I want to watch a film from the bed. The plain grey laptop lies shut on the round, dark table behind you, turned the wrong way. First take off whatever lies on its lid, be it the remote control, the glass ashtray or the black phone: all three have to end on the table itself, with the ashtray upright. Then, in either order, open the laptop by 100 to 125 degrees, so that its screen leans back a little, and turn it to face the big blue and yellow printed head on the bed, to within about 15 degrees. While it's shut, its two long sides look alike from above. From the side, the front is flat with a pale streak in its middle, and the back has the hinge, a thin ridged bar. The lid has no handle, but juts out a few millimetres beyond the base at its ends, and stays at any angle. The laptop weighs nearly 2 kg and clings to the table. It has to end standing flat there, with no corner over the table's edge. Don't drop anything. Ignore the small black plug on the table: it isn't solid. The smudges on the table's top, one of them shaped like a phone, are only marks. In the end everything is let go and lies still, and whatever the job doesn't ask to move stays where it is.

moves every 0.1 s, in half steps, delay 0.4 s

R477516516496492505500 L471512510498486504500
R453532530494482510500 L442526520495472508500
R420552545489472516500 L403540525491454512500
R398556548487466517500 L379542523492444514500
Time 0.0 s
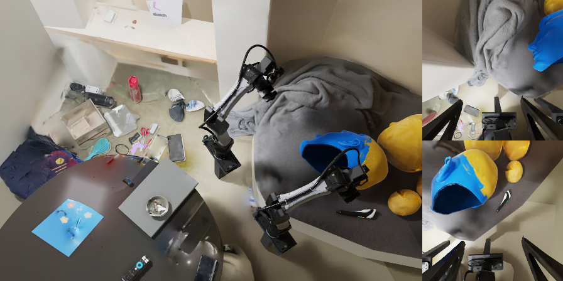C563 R641890392541588524551500414092 L569893510540588525552500415092

R387560541483462515500 L365544512490438515500
R385562533482462513500 L361548505490436518500
R383550534484456509494 L369544498489432513500
R383538539487452505494 L376538494490428511500
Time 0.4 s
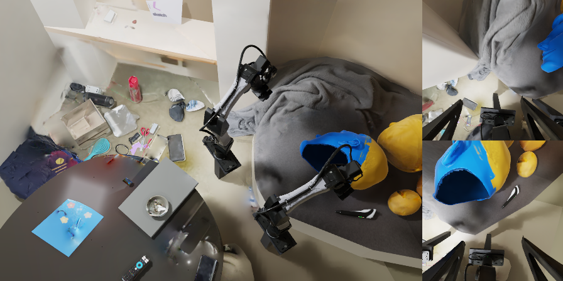C563 R633897398530592525562500422092 L560899514532591526565499424092

R380520545492442502489 L389522496493422504500
R378510549496436500492 L398512500495418499500
R372502543500432500487 L407504499497412495500
R369500533500430500491 L410502497498410492500
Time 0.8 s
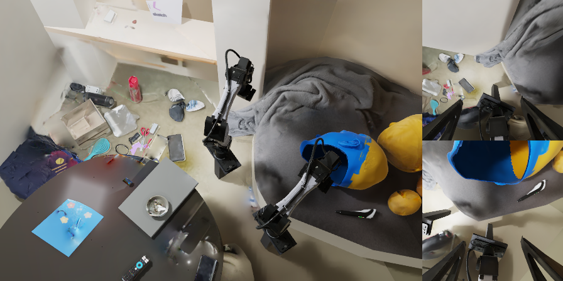C563 R612907406516596522582500443088 L538907515514595527588500453092

R365500515500430500487 L413500491499408491500
R362500502502430499491 L413498486501408490500
R363500483500430500487 L416498480501406490500
R366500470501430502491 L418498474503406489500
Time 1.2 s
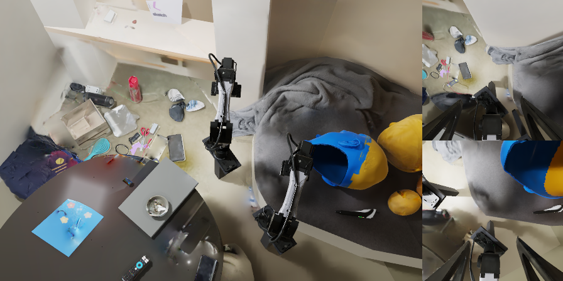C563 R591909415505597523598500482072 L521909516503596527600498496092

R372498452501430502487 L421498468504406491500
R376498439501428502491 L421498465504406491500
R381494436501434502490 L425498459504408491500
R386492440499440503493 L426498453507408491500
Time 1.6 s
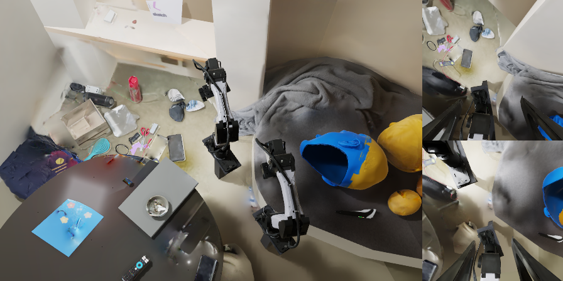C563 R566909416494597523596500528055 L506909515495596527589493545092

R383482471499454505495 L430498448507408491500
R375472501498464508500 L435498445507406491500
R364468522496474514500 L438498442507406491500
R358472528495478515500 L438500439506406494500
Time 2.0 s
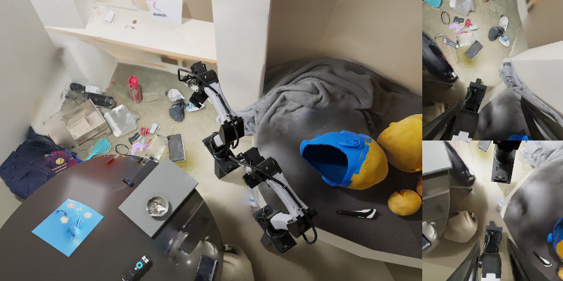C563 R545910407484597517574500567040 L493909510487596524556487582092

R354480524493480516500 L427502443498408497500
R351488518491480517500 L414506449490410499500
R348498510491478517500 L391510453479410503500
R350504505489478516500 L374506451473410509500
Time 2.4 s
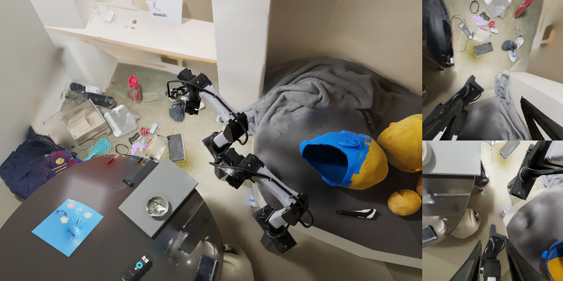C563 R525907407480597512558502581037 L481909502481596519508483598092

R351516495489478516500 L364510443467410515500
R350524489489476516500 L360514436462410518500
R353534480489476513500 L363518425459412522500
R356540473489476513500 L364522420457414525500
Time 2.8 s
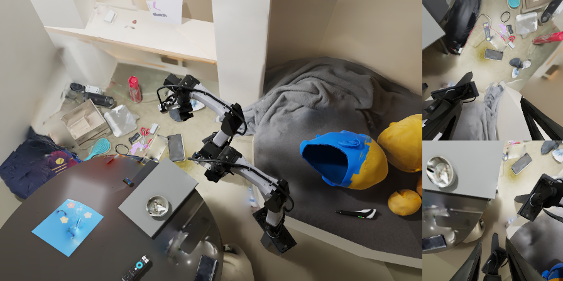C563 R501908412474597506548507587037 L467913494480598502462491592092

R362550463489476513500 L372528408456418528500
R366556458488476514500 L376530404454420532500
R379558453488478512500 L389532403454428532500
R390558451488478512500 L398530405455434534500
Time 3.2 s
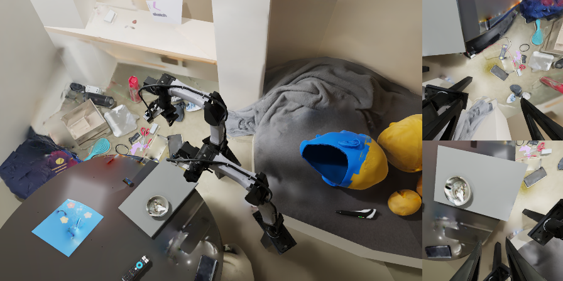C563 R478914413470595498538514591037 L446919486484595474426506567092

R416544456490482511500 L424518422463450529500
R439528464492486510500 L444508440471464526500
R462508476493492509500 L465492465482480520500
R477496481495494508500 L476484479487490517500
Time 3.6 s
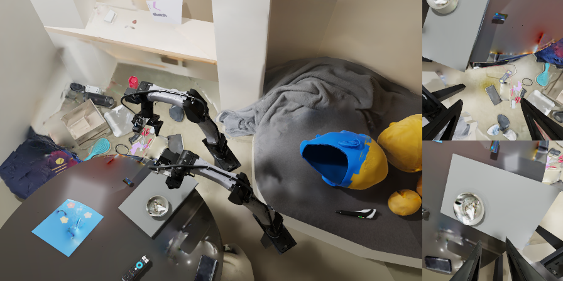C563 R457925408467594490527519594037 L427928473492585449406510531092

R487494482496496505500 L481484488491496512500
R490496483496496505500 L485488490493498509500
R490496483498496504500 L486488492494498506500
R490498483498496504500 L486488492494498506500
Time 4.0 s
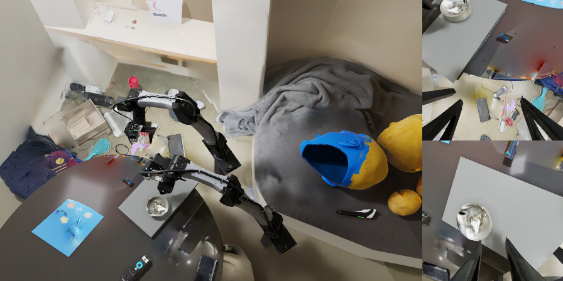C563 R449931405465593486522522595037 L420932465496578438401505513092

R494498485 L489492493496498505500
R495498491 L496498493
R501498497
R502494499
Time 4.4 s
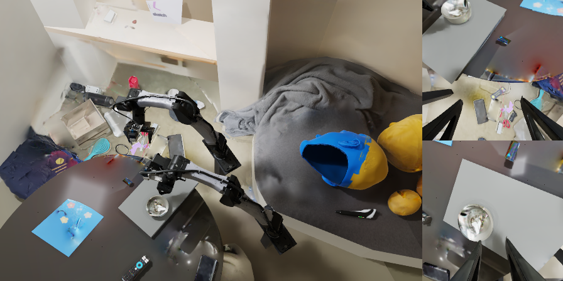C563 R448931404464592485521523595037 L419931464494577436401502512092

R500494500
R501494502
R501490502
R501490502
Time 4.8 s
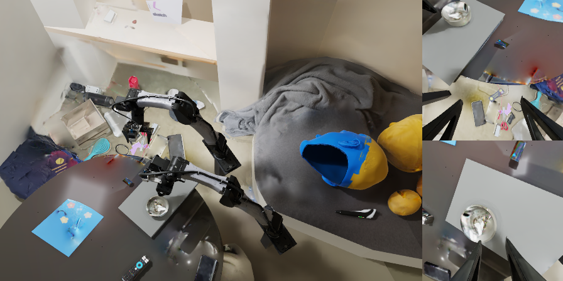C563 R447931403464592484520524595037 L418931463494576435401501511092

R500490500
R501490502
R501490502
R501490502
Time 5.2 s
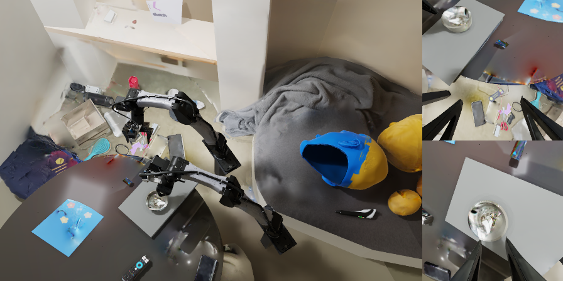C563 R448932403464592484520524595037 L418930463493576435401501511092

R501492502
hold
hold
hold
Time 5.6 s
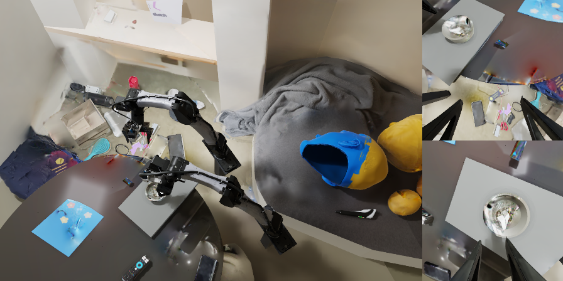C563 R448931403464592484520524595037 L418930463493576435401501511092

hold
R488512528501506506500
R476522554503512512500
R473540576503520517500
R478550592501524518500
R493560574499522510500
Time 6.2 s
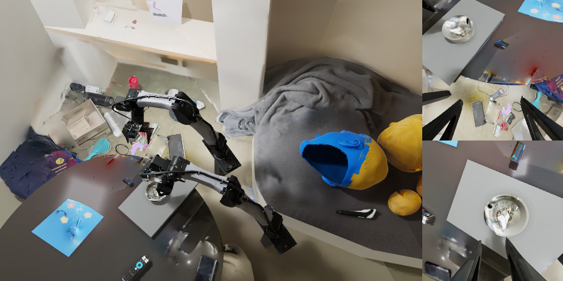C563 R447931403462591484519524595037 L418930463494576435401501511092

R502566550495518503500
R510568522494512497500
R515568510493508492500
R514552504495506491500
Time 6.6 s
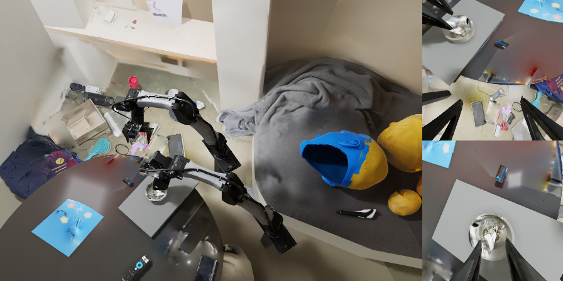C563 R440937414450586491523522595037 L418930463494576435401501511092

R512540505496506493500
R512540505495506491500
R513540506495506491500
R513540506495506491500
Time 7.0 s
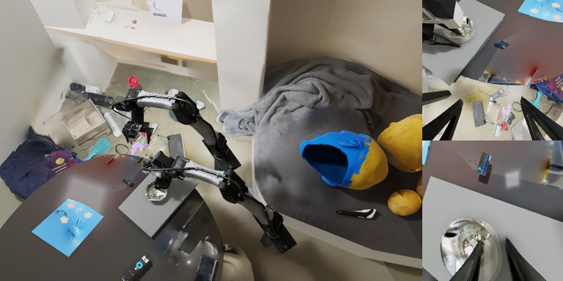C563 R441947417450586493527523594037 L418930463494576435401501511092

R512540505495506491500
R512540505494506490500
R512540505494506490500
R511538503494504490463
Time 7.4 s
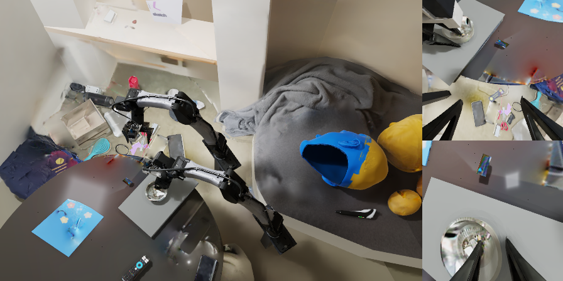C563 R440947418449586493527523594037 L418930463494576435401501511092

R510538501495504491463
R512542505498504489485
R512544505498504489490
R512544505498504489490
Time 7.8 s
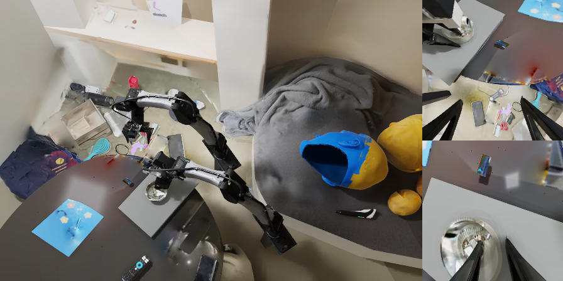C563 R440947417448585493527524593026 L418930463494576435401501511092

R512544505498504489490
R506508506500502493490
R500472507502502499490
R496454509
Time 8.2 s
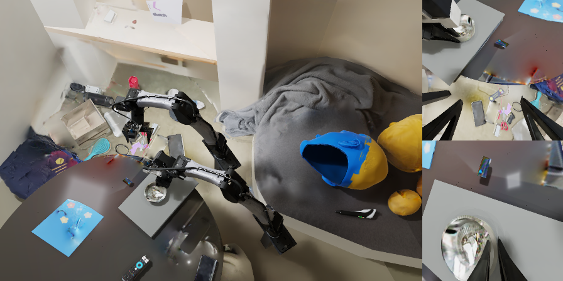C563 R441947418448585492527526593011 L418931463494576435401501511092

R488442512503502505490
R479440512505500509490
R478448513504500511490
R481468511503500510490
R484482509502500508490
R485486506501500506490
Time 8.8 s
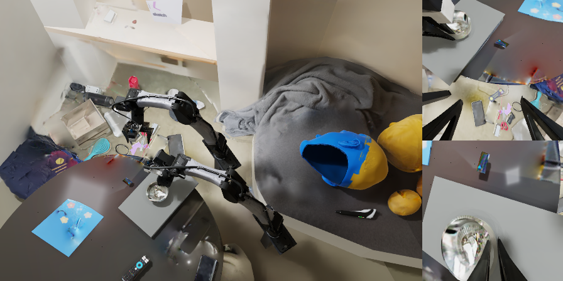C563 R443943417452587492529525592011 L418931463494576435401501511092

R485486506501500506490
R485486506501500506490
R486484508501500506490
R488484507501500506490
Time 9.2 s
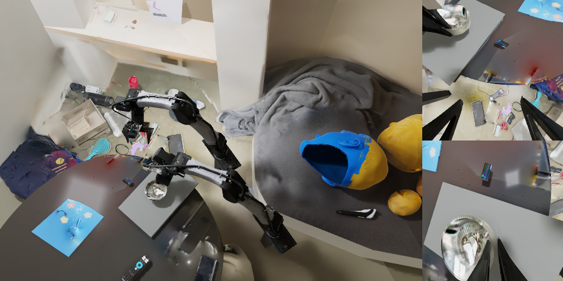C563 R442940418451587492529525593011 L418931463494576435401501511092

R492488502
R496494500
hold
hold
hold
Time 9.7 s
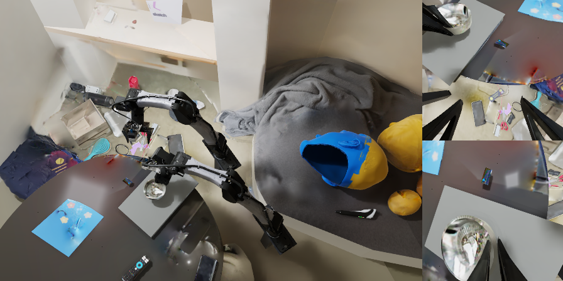C563 R441938419449586493528524593011 L418931463494576435401501511092

hold
R506500466
R511500436
R528498393
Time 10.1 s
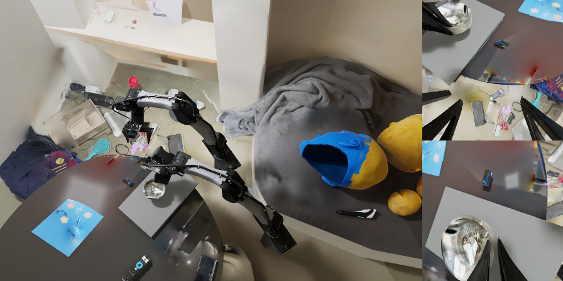C563 R440938419449586493528524593011 L418931463494576435401501511092

R529468360
R529444348504500507490
R532442353504504507490
R538458364505508504490
R540474372505510501490
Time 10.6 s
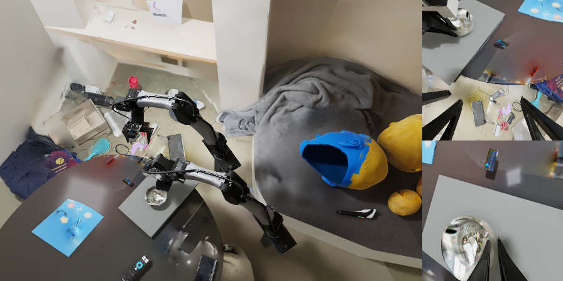C563 R442945410451587491529525592011 L418931463494576435401501511092

R541480373504510500490
R541478373505510501490
R538474375505512504490
R537472378506512506490
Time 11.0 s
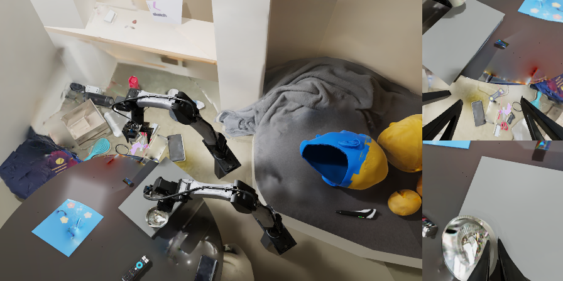C563 R445940383449586489524526593011 L418931463494576435401501511092

R538472380506512506490
R538474383506514506490
R534486396506514506490
R531496410504514507490
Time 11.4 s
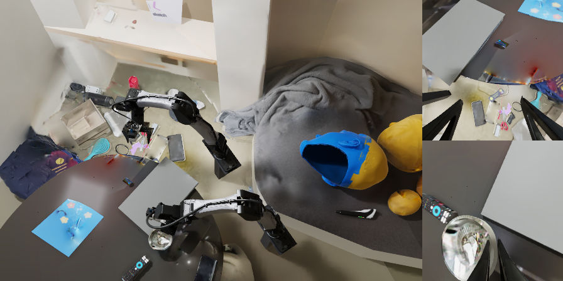C563 R450941359451587489524525594011 L418931463494576435401501511092

R527518435506514506490
R522538455506514506490
R521556476508514502490
R522568490511512498490
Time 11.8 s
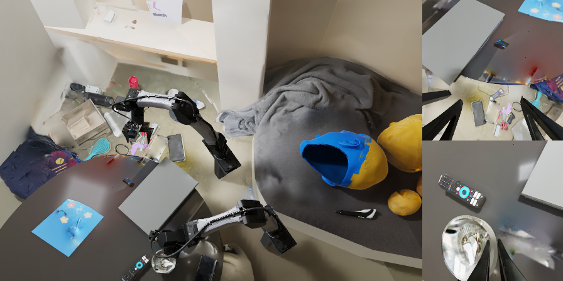C563 R455941336452587489523525594011 L418931463494576435401501511092

R521568504511510496490
R520560511512508493490
R516540516511506496490
R511524514509506499490
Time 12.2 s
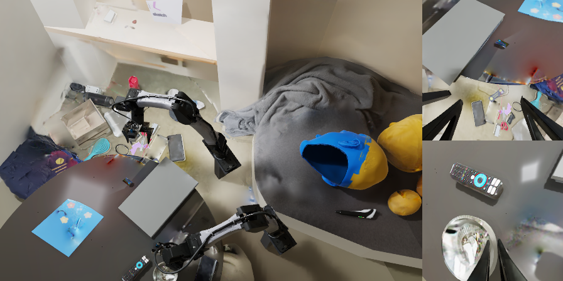C563 R456945325448585488524528593011 L418931463494576435401501511092

R510516513510506501514
R510512513510506501508
R510508513510504501520
R510504513510504501512
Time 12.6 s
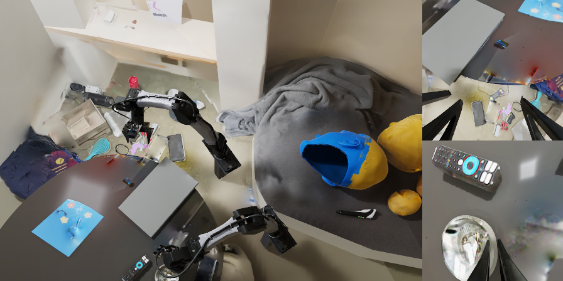C563 R458952325450586490526526593011 L418931463494576435401501511092

R510492513510504501511
R510480513510504501500
R507456517513500502500
R498432517514498504500
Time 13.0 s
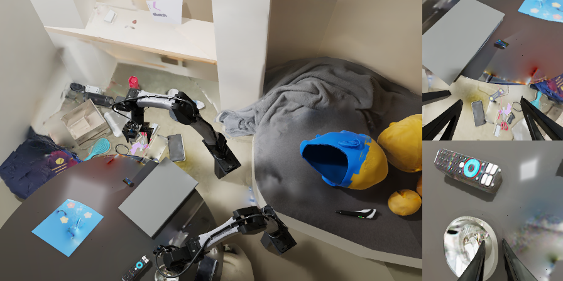C563 R457951325449585490527527592032 L418931463494576435401501511092

R482428536523482507509 L502500499
R468432556533468508509
R459456584546446503516 L513506483506506490500
R451480606556432500512 L524512465513510478500
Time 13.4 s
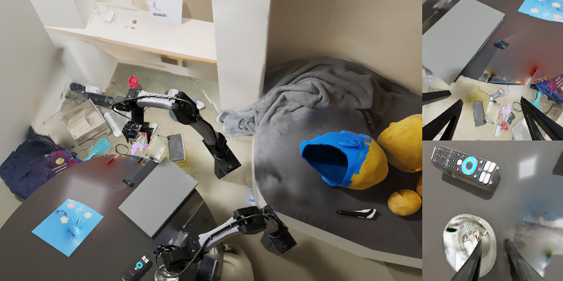C563 R458950325452587491528525593036 L418931463494576435401501511092

R451510615561420494517 L549522437525520460500
R462532613565412487512 L565522422540530449500
R469532613563406484517 L582518422553544448500
R470524615559404486512 L587520430564554451500
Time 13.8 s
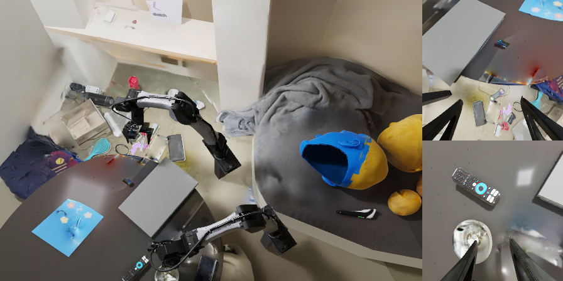C563 R452938332450586493512515598053 L419932462496577436401504511092

R474526610553406487515 L588524448569560459500
R480532604548412488510 L582530461570562468500
R488548579540428488507 L563536481556554481500
R494558557531444489500 L546538496543546491500
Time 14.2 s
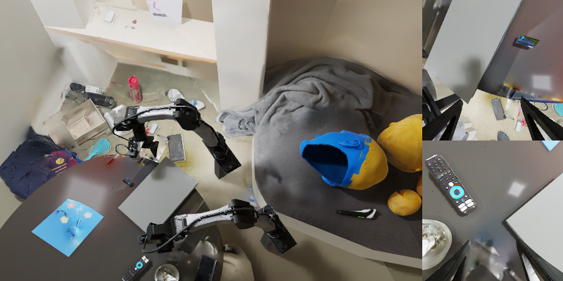C563 R443938353457590499469486594078 L431938444515588454407528524092

R495558535520464491500 L530532503527532498500
R493554523512478493500 L522524506517522502500
R494540517509488495500 L515508503509514504500
R497530518506494494500 L513498499506508506500
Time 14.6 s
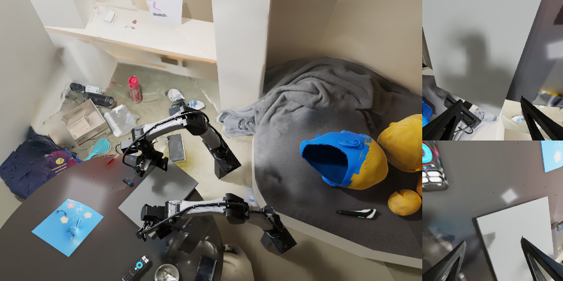C563 R439941367459591501441473576090 L442943436521595476418531547092

R500522516506496494500 L507492500504506507500
R504520514506498494500 L504490502502504508500
R510524513505498492500 L503492505501504506500
R512526512505498492500 L503492505501504506500
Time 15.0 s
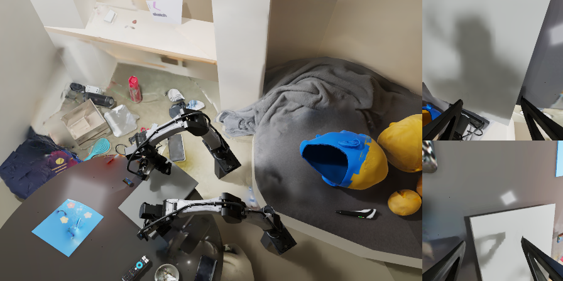C563 R437946369460592500432470567090 L446949436522596482424529558092

R512526512504498491500 L501492506501504506500
R513526511504500491500 L501490506501504506500
R511524510505500492500 L500492504501502506500
R507516508504500495500 L500496504
